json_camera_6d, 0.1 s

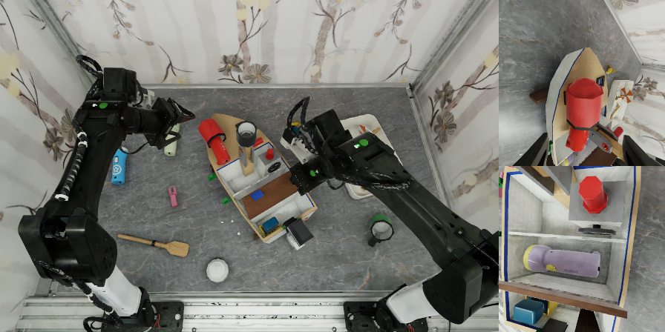R 114 35 754, -41 25 88, 78 -40 48, 0. L -169 -103 769, 59 -5 81, 61 -63 -48, 70. Camera 858, 0 -45 -89
{"right": {"position": [0.114, 0.035, 0.754], "rotation": [-0.476, -0.879, 0.034, 0.780, -0.405, 0.477], "gripper": 0.000}, "left": {"position": [-0.169, -0.103, 0.769], "rotation": [-0.533, -0.774, 0.343, 0.606, -0.632, -0.483], "gripper": 0.070}}

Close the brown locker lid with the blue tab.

{"right": {"position": [0.098, 0.012, 0.771], "rotation": [-0.467, -0.884, -0.011, 0.779, -0.418, 0.468], "gripper": 0.000}, "left": {"position": [-0.169, -0.103, 0.769], "rotation": [-0.533, -0.774, 0.343, 0.606, -0.632, -0.483], "gripper": 0.071}}
